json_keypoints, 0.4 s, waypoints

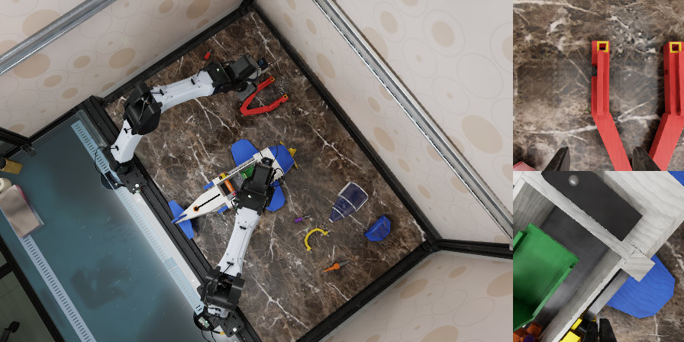R 344 -59 111, 20 14 -97, 55 -83 0, 3. L 539 265 89, 44 0 -90, -2 -100 0, 45. Camera 262 -157 1346, 9 12 -99, 81 -59 0
{"right": {"points": [320.1, -75.2, 227.6, 337.9, -49.3, 111.2, 350.5, -68.3, 111.2]}, "left": {"points": [486.3, 264.8, 197.1, 538.2, 232.1, 89.0, 539.2, 297.0, 89.3]}}

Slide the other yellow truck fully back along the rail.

{"right": {"points": [312.0, -74.0, 227.3, 330.4, -46.4, 111.4, 342.7, -65.0, 111.0]}, "left": {"points": [485.6, 263.8, 197.7, 537.3, 231.3, 89.5, 538.3, 296.1, 89.9]}}
